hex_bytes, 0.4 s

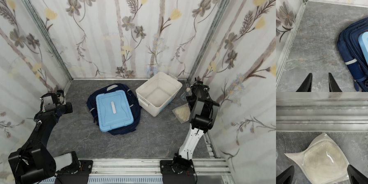R 412 813 511, 15 99 3, 1 3 -100, 93. L -465 718 461, -13 72 68, 98 -1 19, 30. Camera 880, 1 77 63, 100 -1 0

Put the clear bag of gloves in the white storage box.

80180184F7FC7FE7F603F800800800800800800AFE
